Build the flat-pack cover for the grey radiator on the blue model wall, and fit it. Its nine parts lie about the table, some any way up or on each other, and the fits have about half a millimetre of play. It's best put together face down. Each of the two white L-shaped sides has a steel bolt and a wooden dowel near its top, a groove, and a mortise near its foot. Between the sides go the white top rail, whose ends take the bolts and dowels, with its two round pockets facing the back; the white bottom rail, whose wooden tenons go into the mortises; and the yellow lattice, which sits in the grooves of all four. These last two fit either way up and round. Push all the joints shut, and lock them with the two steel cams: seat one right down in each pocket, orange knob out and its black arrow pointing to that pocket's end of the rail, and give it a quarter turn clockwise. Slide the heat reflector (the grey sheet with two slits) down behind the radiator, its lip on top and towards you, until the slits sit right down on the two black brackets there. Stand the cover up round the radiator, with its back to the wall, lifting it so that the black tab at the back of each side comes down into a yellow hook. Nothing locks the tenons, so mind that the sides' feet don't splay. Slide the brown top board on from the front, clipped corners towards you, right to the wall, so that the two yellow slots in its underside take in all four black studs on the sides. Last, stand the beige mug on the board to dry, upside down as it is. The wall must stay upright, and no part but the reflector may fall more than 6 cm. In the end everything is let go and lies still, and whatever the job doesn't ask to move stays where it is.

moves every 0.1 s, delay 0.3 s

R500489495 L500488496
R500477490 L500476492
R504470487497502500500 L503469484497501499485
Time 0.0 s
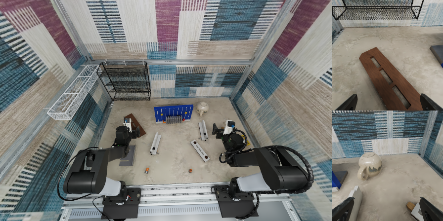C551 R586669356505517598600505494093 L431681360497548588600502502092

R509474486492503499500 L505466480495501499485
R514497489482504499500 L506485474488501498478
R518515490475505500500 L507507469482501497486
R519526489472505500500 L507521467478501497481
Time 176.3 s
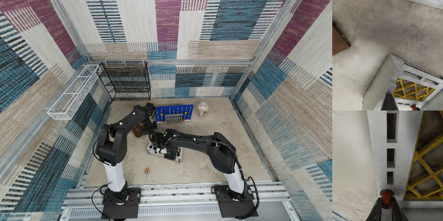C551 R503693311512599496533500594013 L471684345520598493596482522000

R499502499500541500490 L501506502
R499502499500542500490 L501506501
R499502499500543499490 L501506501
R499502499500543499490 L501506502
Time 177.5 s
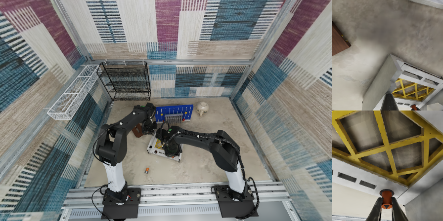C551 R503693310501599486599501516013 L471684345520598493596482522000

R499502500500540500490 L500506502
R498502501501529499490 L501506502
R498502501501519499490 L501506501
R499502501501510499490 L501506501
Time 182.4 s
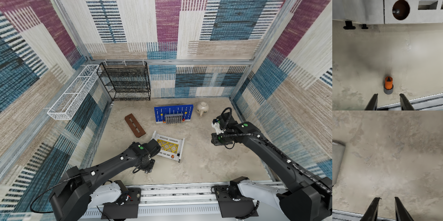C551 R565666323489597524599509511023 L464689293499600499595500470033

R511493505508495497500
R510493505507495497500
R509493505507495497500
R509493505507496497500
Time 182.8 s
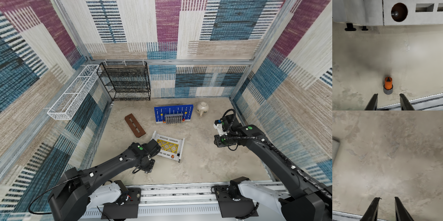C551 R569666322490596526598505516023 L464689293500600501595500470033

R507493505506497497500
R504493506506497498500
R502493507505498498500
R502493507505498499500
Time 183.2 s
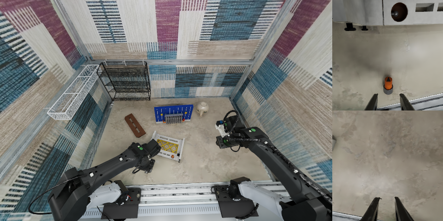C551 R571666321491595528598503519023 L464689293500600501595500470033

R502492507505499499500
R502493507505499499500
R501493506505499499500
R501494505504500500500
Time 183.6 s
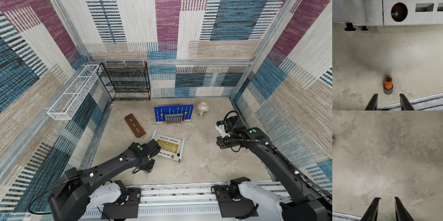C551 R572666321492595529598502521023 L464689293500600501595500470033

R500496504
R500498503
R500499502
hold
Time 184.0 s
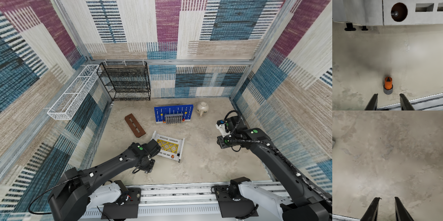C551 R572665322492594533598501522023 L464689293500600501595500470033

hold
hold
hold
R486502502497503503495 L499508500499501500500
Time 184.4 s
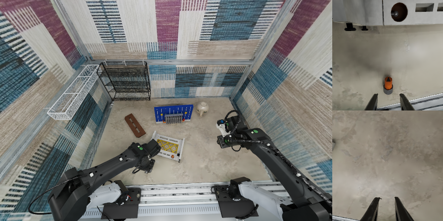C551 R572665323492594533598501521023 L464689293500600501595500470033

R473505503495506505495 L498516499499502499500
R465506504494507507492 L498523499
R466506505494509508495 L501526500
R469504506495511508494 L503522503
R467503506495512508500 L505518505
R465504505494512508500 L505511505
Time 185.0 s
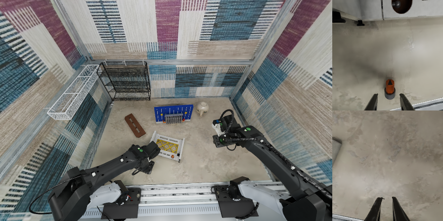C551 R566667323490595529598504520015 L463694292499600500594501467033

R465504505493512508500 L504506504
R468504505493511507500 L502504502
R469504504493511506500 L501503501
R469504503493510506495 L500503500
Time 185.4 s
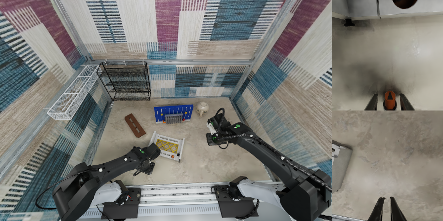C551 R556668325488596525599510511010 L463698292500600501594500467033

R468505502493510506495 L499503499
R466506502492511506494 L499502499499500500466
R465506502492511505500 L500501499499500500467
R465506502491511505500 L500501500500500500486
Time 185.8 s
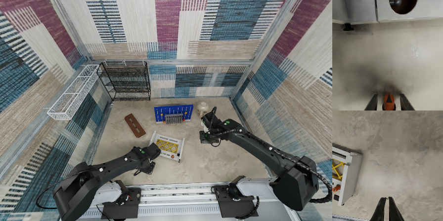C551 R546670327485597520599516500002 L463699293500600501594500467033

R467506501492511504500 L500500500500500500487
R470506500491510503500 L500500500500500500487
R471506499491510503500 L500500500500500500487
R466508500490511502500
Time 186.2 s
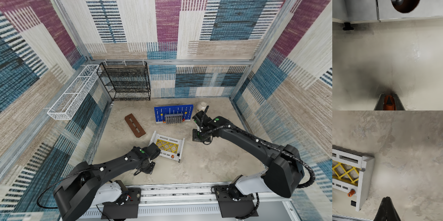C551 R538671329483597516598519492000 L463699293501600501594500467013

R461510499488512502500
R468517496489510501500
R480522493490508500500
R493518491493506499500
